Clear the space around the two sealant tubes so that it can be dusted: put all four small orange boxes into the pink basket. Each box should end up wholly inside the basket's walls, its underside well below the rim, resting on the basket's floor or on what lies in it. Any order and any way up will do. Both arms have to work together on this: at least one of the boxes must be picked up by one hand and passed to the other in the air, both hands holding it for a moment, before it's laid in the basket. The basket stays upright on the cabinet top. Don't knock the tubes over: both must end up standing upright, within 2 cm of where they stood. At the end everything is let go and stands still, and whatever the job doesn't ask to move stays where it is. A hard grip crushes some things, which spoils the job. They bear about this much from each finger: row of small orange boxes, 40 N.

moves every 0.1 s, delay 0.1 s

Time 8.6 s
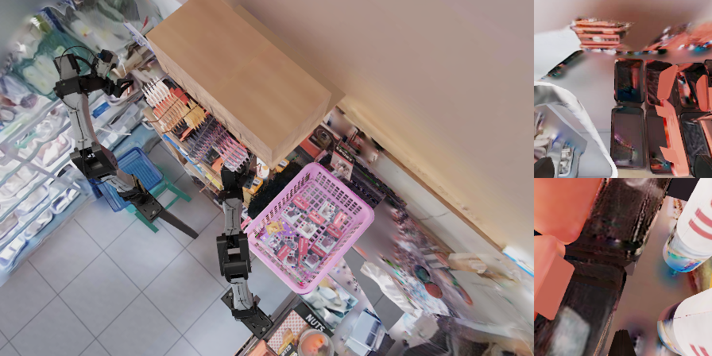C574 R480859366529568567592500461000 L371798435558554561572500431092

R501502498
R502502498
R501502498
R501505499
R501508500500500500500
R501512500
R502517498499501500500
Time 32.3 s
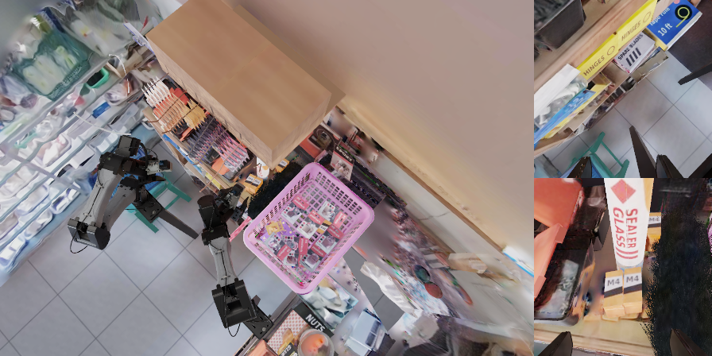C574 R473841335544555571583506444067 L400848355557582504506501400043

R503562506492501498500
R511548503491502497500
R510527499494501498500
R505513498497500499500
R499503499
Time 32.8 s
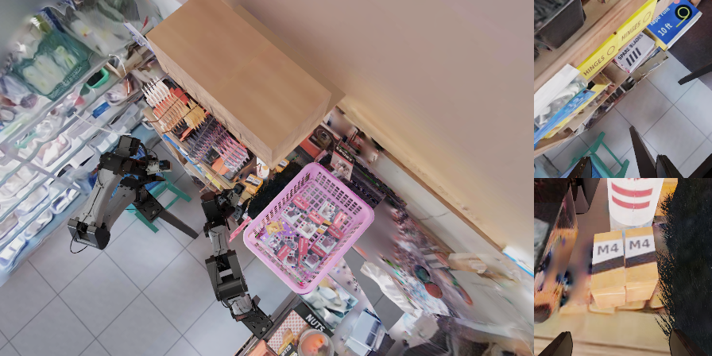C574 R475861338548559565581500441067 L400848355557582504506501400043

R498503498
R498503498
R498503498
R498504498
R498504498
R498504497
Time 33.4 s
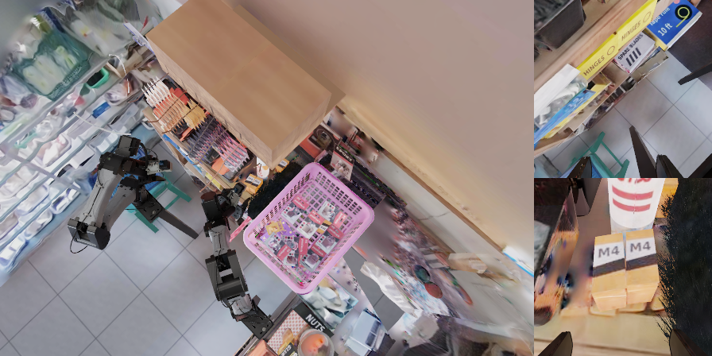C574 R474861339548559565581500441067 L400848355557582504506501400043

R499504497
R500504497
R500502498
hold
hold
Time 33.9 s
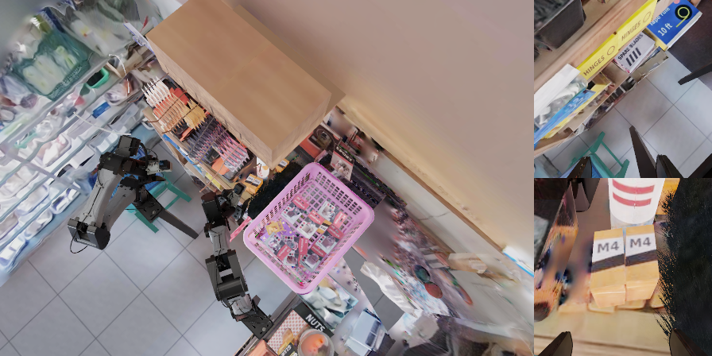C574 R474862338547560565581499442067 L400848355557582504506501400043

hold
R505503505502502499500
R509505511504504498500
R511510513503504497500
R515512513502505496500
R514507515501504497500
R512503517501502498500
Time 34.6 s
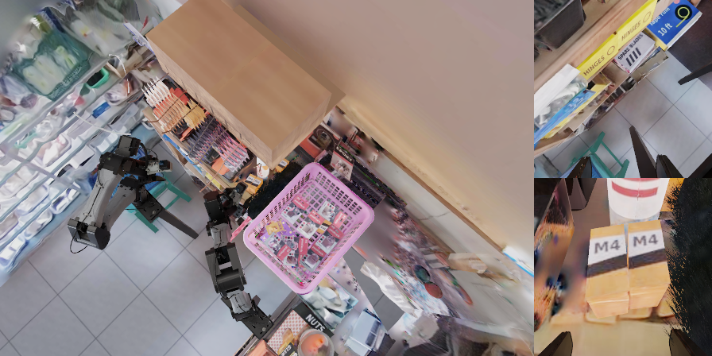C574 R476868341549558565580499440067 L400848355557582504506501400043

R510495521503502499500
R509492523503501500500
R509491523
R509492522
R507492517503501500500
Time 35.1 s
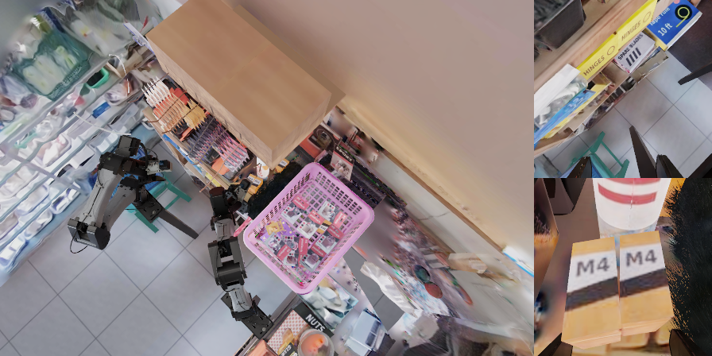C574 R481870345551558564579498439067 L400848355557582504506501400043

R504491513503501500500
R501491511503501500500
R501490510503501500500
R501491510503501500495
R501491510503501500495
R501491510503501500492
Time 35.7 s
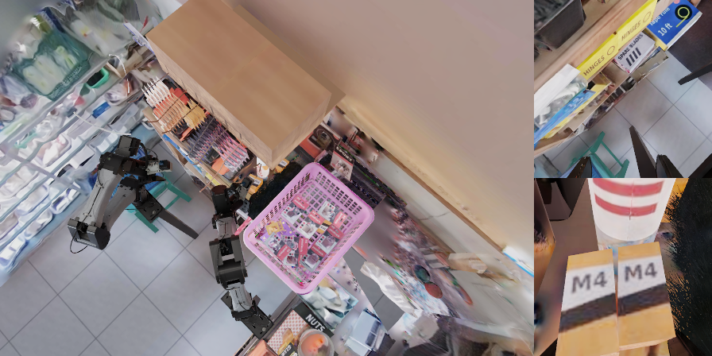C574 R482870346551558564579498439064 L400848355557582504506501400043

R501493507503501500492
R502497503501501500492
R502498502501501500492
R501498502501501500492
R501499501501501500492
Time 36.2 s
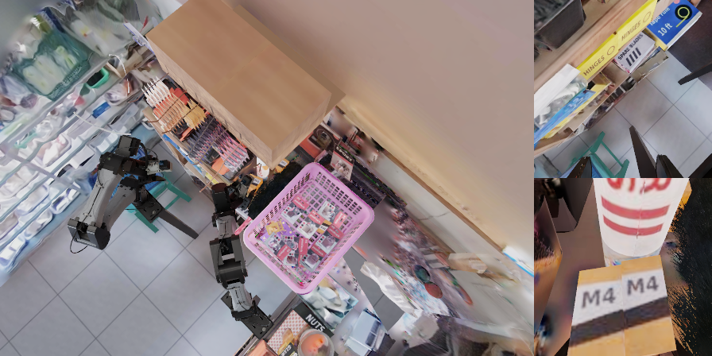C574 R482868348551557565579499438050 L400848355557582504506501400043

R501499500501501500492
R500499500500501500492
R501499500500501500495
R499489493499502499495
R498479486498502499506
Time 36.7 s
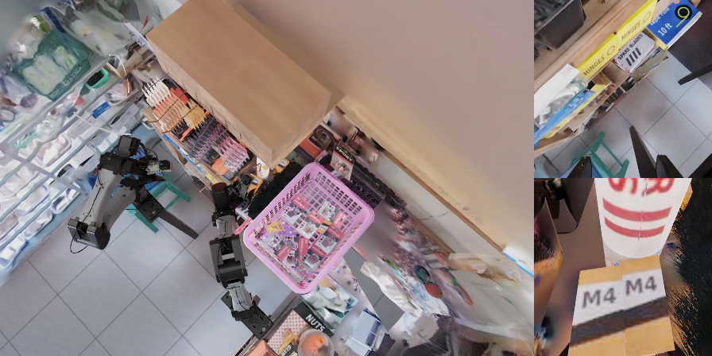C574 R482868349552557564579499438047 L400848355557582504506501400043

R492463481
R486447481502499502500
R488429483509497504500
R495418484515495506500
R505418477515495506500
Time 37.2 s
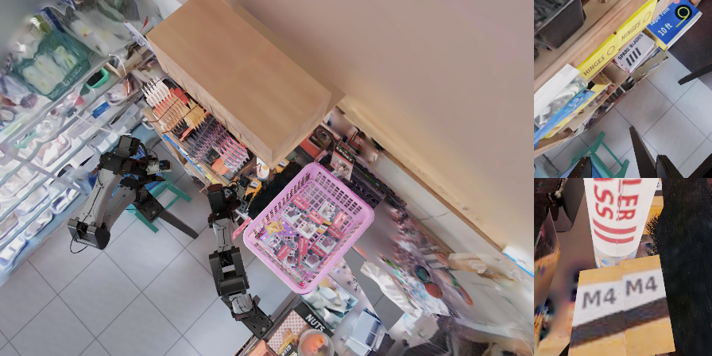C574 R481855342552559562578496438047 L400848355557582504506501400043

R510428469511494506500
R516436466509493506500
R519439465510492506500
R526451461509492504500
R532464457506492502500
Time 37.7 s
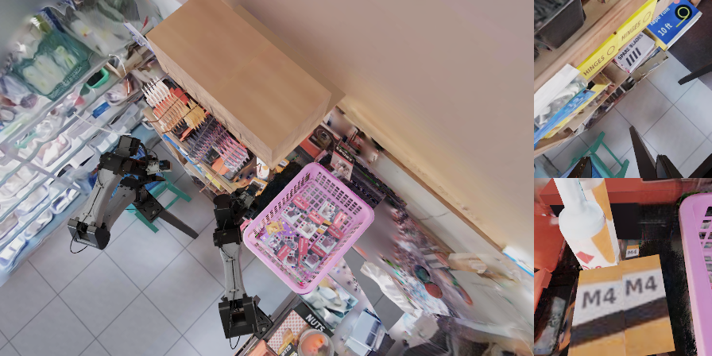C574 R488823332545549574580515442047 L400848355557582504506501400043

R541491457499493498500
R544510459494494496500
R544528463491495494500
R542535467490494493500
R541540477491494493500
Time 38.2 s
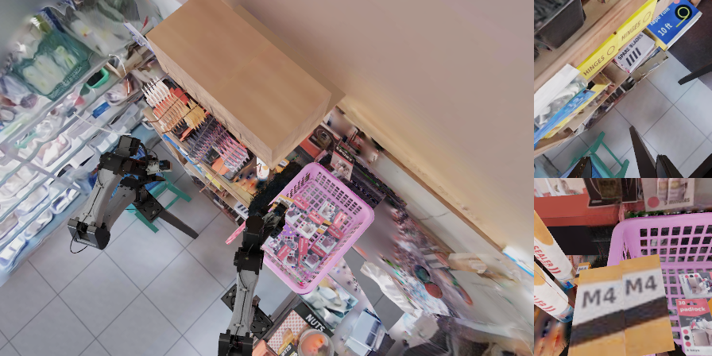C574 R512820315550548572577512438047 L400848355557582504506501400043

R541542486491494492500
R537549504492491495500
R534559518492489498500
R524564532492487502500
R516562540492487503500
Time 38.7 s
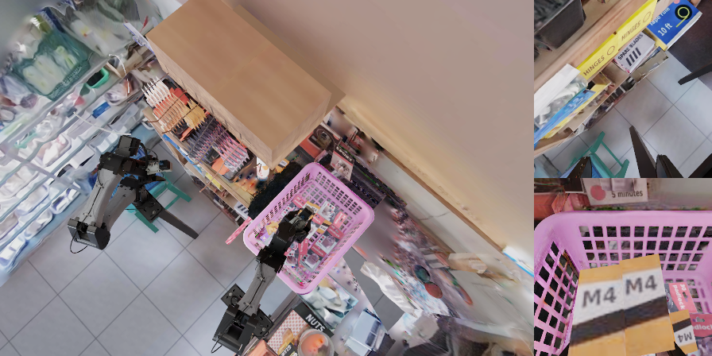C574 R536837314556548567576502435047 L400848355557582504506501400043

R511553546494488503500
R514535552499489501500
R512522543502491500500
R508520532502493500500
R502520517501495501500
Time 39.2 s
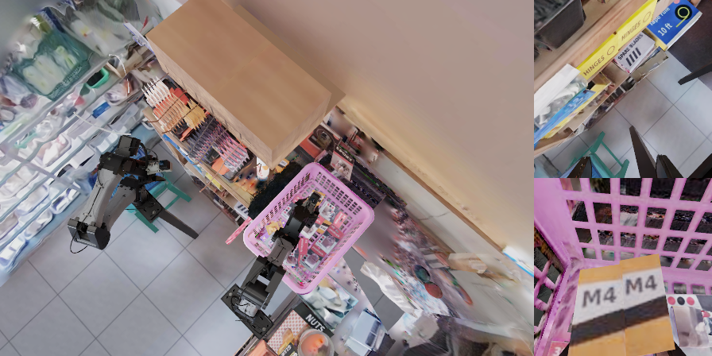C574 R544860330549556567581499442047 L400848355557582504506501400043

R499521509500496502500
R496512505501497501500
R496502505502497501500
R495501503501497501500
R494500503501496501500
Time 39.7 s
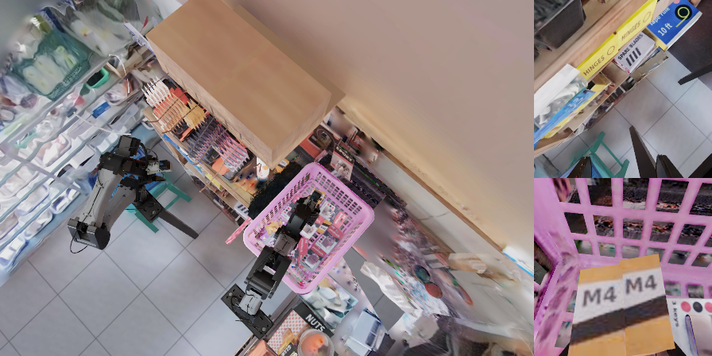C574 R545867332548557567581499442047 L400848355557582504506501400043

R494500503501496501500
R494500503501496501500
R495500502501497501500
R496500502
R497500501
R498501500
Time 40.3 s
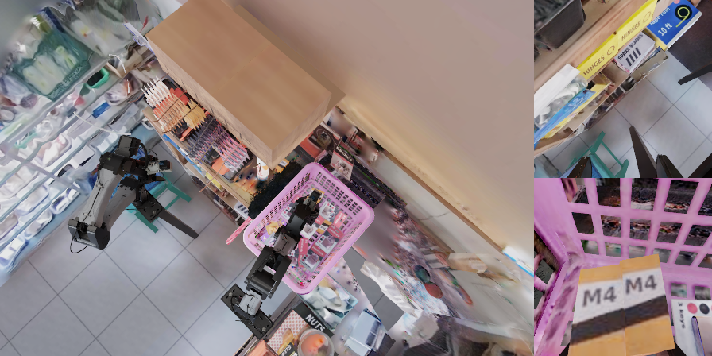C574 R544867333546557568583501444047 L400848355557582504506501400043

hold
hold
R499502498
R499502498
R499501499
R499502498
R499501498
R499502498
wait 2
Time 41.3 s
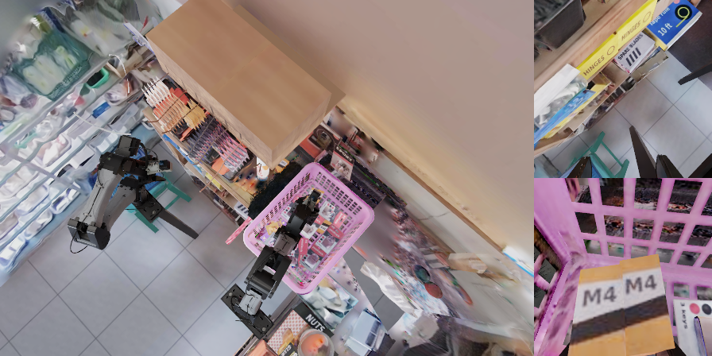C574 R544867333546556569583501444047 L400848355557582504506501400043

hold
R500500499499500500526
R500500499499500500526
R496491493498500501514
R493482487497500502500
R491463484
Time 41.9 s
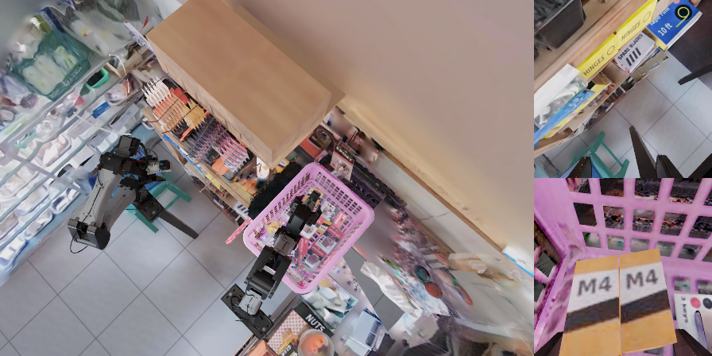C574 R543868331544560567583501444072 L400848355557582504506501400043

R493444486502501498500
R489440489504500500500
R486444490504500502500
R485447504505504515495
R484444520508507526495
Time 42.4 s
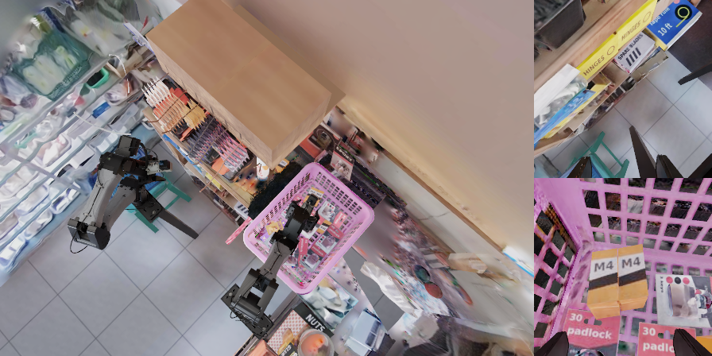C574 R538854323542566563583501444071 L400848355557582504506501400043

R484434545514509533492
R481431558518510537492
R478448565518508540492
R475468565515506543492
R479481556512504536492
